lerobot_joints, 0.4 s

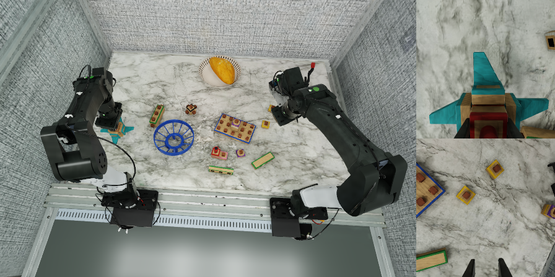R joints 20 77 67 -59 14 -11, 294 -236 181, 42 -11 -90, 43 -85 30, 20. L joints 14 84 63 -65 -10 -74, 248 394 118, 3 19 -98, 100 -4 3, 31. Camera -173 11 865, 46 3 -89, 6 -100 0
{"right_j1.pos": 20.1, "right_j2.pos": 76.8, "right_j3.pos": 67.2, "right_j4.pos": -58.7, "right_j5.pos": 13.8, "right_j6.pos": -11.4, "right_grip.pos": 22, "left_j1.pos": 14.0, "left_j2.pos": 84.1, "left_j3.pos": 63.3, "left_j4.pos": -64.6, "left_j5.pos": -9.8, "left_j6.pos": -73.8, "left_grip.pos": 33}

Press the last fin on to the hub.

{"right_j1.pos": -1.3, "right_j2.pos": 81.6, "right_j3.pos": 72.2, "right_j4.pos": -65.6, "right_j5.pos": -1.1, "right_j6.pos": -0.8, "right_grip.pos": 21, "left_j1.pos": 18.0, "left_j2.pos": 86.8, "left_j3.pos": 55.9, "left_j4.pos": -55.0, "left_j5.pos": -14.1, "left_j6.pos": -71.5, "left_grip.pos": 0}
